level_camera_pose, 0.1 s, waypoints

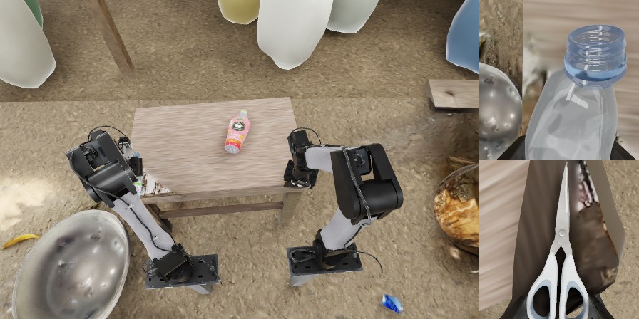R 190 855 427, 8 97 21, 94 0 -35, 49. L -426 879 474, -3 97 24, 99 0 14, 64. Camera 1394, -2 86 52, 100 2 0
R547714357508597521594500465049 L394720369497597524599500514064

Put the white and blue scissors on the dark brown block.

R548713359509597523593500464044 L394720368496597524599500515059
